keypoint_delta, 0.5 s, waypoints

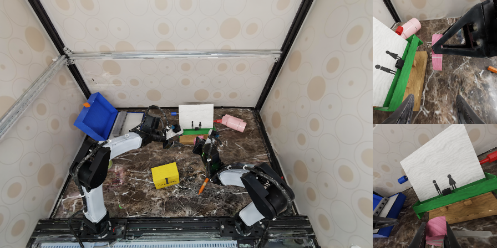R 70 738 507, -22 24 95, 84 54 6, 22. L -29 743 506, 87 48 15, 10 14 -99, 55. Camera 897, 0 77 64, 100 0 0

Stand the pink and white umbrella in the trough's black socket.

R510431596490511491451519480 L500500500501501496500500505
